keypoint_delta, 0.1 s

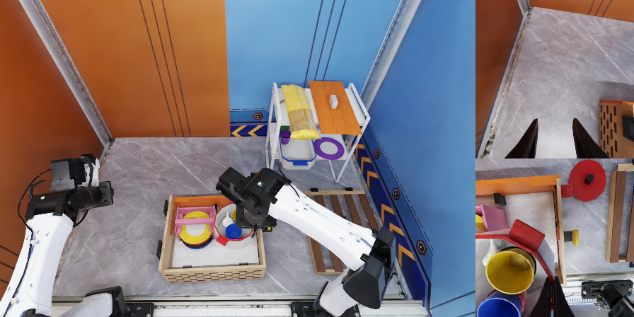R 45 668 342, 3 97 26, 100 -2 -4, 3. L -411 653 429, -11 77 62, 98 -1 18, 40. Camera 891, -1 76 65, 100 1 0

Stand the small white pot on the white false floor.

R499503501505499500496500500 L500500500496500499505500501
